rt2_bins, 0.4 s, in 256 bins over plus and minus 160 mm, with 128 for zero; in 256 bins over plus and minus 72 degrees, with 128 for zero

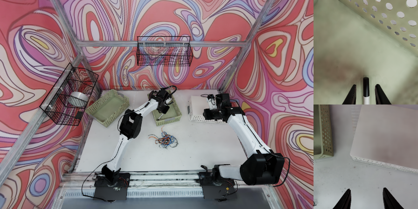R 341 -286 190, 54 7 -84, 13 -99 -1, 46. L 486 -21 41, 35 -29 -89, -62 -78 2, 26. Camera -130 50 879, 63 -1 -78, -1 -100 0

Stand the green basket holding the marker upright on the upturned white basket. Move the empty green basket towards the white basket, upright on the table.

0 128 128 128 128 128 128 128 128 129 127 128 128 128 181
